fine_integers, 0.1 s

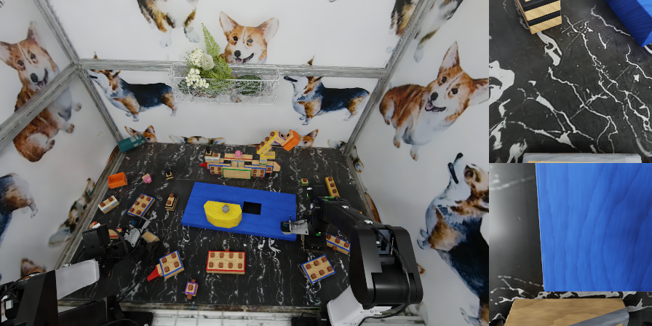R 272 -300 16, 0 0 -100, 99 -10 0, 83. L 261 287 18, 67 -40 -63, -51 -86 1, 85. Camera -49 -51 803, 65 0 -76, 2 -100 2
27158,-30014,1625,23274,21034,15,8303,26062,28716,1825,25514,-6911,12148,8517

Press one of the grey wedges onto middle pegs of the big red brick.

27038,-30040,1620,23274,21034,15,4302,26062,28721,1825,25515,-6891,12139,8596
